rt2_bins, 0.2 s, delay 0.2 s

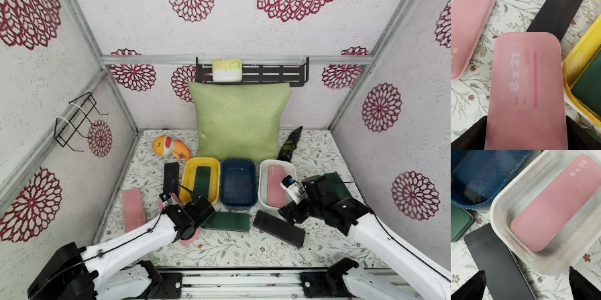R 233 -183 120, 44 28 -86, 56 -83 2, 86. L 207 237 78, 47 36 -81, 62 -79 1, 76. Camera -57 58 793, 64 0 -77, -1 -100 0

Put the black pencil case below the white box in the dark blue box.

0 121 127 99 129 129 139 0 130 126 136 124 124 127 65
